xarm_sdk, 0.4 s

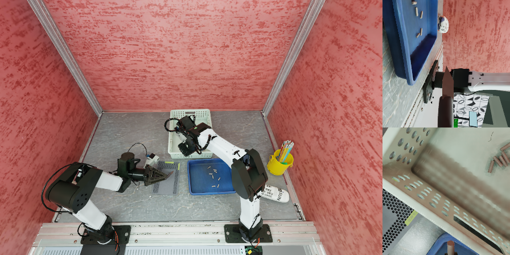R 352 -41 123, 26 21 -94, 62 -79 0, 3. L 217 65 103, -6 -99 -13, 1 -14 99, 10. Camera -133 -58 888, 64 -1 -77, -1 -100 0
right.set_servo_cartesian([351.5, -40.6, 123.1, -179.8, -19.7, 38.2])
right.set_gripper_position(30)
left.set_servo_cartesian([216.7, 65.0, 103.2, 97.7, 1.3, -3.3])
left.set_gripper_position(86)

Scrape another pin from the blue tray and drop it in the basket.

right.set_servo_cartesian([407.4, -56.2, 112.2, -177.4, -19.7, 28.2])
right.set_gripper_position(0)
left.set_servo_cartesian([217.8, 64.9, 102.6, 97.9, 1.2, -2.9])
left.set_gripper_position(0)
